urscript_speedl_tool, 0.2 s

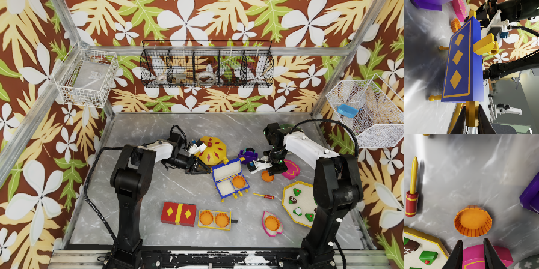R 296 827 457, 3 100 -2, -19 2 98, 23. L 23 788 438, 94 21 -27, 13 -95 -28, 14. Camera 888, 0 78 63, 100 0 0

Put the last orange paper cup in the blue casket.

speedl(in_tool([0.000, -0.002, 0.001, 0.00, 0.02, 0.01]), a=5) # right
rq_move(194) # right
speedl(in_tool([0.000, 0.000, 0.000, 0.00, 0.00, 0.00]), a=5) # left
rq_move(255) # left
